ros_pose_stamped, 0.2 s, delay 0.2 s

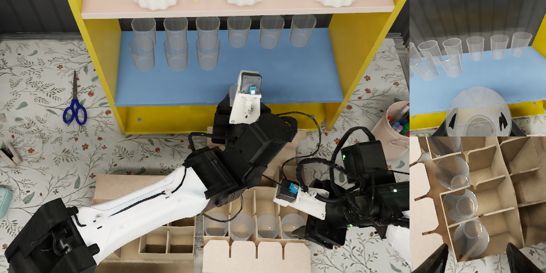R 216 -199 105, 15 47 -87, 95 -30 0, 68. L 412 -82 216, 94 -5 -33, -8 -99 -7, 47. Camera 2 -8 869, 46 0 -89, -1 -100 0
right_pose: {position: {x: 0.2158, y: -0.1988, z: 0.1055}, orientation: {x: -0.781, y: -0.571, z: -0.204, w: 0.151}}
right_gripper: {position: 0.0680}
left_pose: {position: {x: 0.4119, y: -0.0819, z: 0.2165}, orientation: {x: -0.814, y: 0.051, z: -0.579, w: 0.004}}
left_gripper: {position: 0.0466}

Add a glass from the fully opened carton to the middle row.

right_pose: {position: {x: 0.2150, y: -0.1989, z: 0.1048}, orientation: {x: -0.781, y: -0.571, z: -0.202, w: 0.152}}
right_gripper: {position: 0.0679}
left_pose: {position: {x: 0.4135, y: -0.0918, z: 0.2310}, orientation: {x: -0.799, y: 0.039, z: -0.599, w: -0.020}}
left_gripper: {position: 0.0359}
